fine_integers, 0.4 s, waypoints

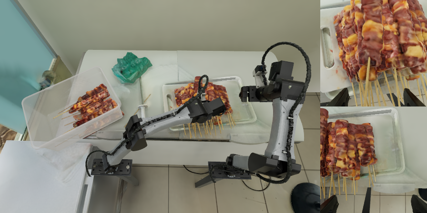R 272 -350 306, 47 -1 -88, 2 -100 2, 93. L 258 -137 188, 58 -15 -80, -12 -99 9, 70. Camera -151 34 973, 47 3 -88, 3 -100 -2
27215,-35044,30565,30336,429,7553,9320,25767,-13734,18786,28662,-1297,9257,6997

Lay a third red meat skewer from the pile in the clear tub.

27208,-35034,30570,30340,425,7553,9320,32343,-14107,16321,28849,-1987,11264,7042
